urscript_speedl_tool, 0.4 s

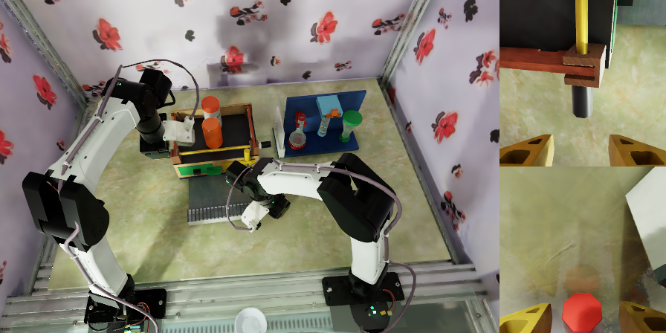R 60 826 375, 25 94 24, -72 2 69, 38. L -253 660 470, -8 98 20, 12 21 -97, 32. Camera 841, -2 85 52, 100 2 0

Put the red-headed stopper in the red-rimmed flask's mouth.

speedl(in_tool([0.000, 0.002, -0.001, -0.01, 0.00, 0.00]), a=5) # right
rq_move(255) # right
speedl(in_tool([0.000, 0.000, 0.000, 0.00, 0.00, 0.00]), a=5) # left
rq_move(164) # left
